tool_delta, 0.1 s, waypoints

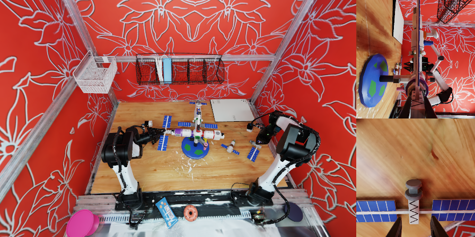R 529 811 486, -7 100 7, 63 -1 78, 38. L -83 717 495, 91 0 42, -1 -100 2, 16. Camera 863, 0 77 64, 100 -1 0

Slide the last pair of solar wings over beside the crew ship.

R502497517500501501501 L500500500500500500484
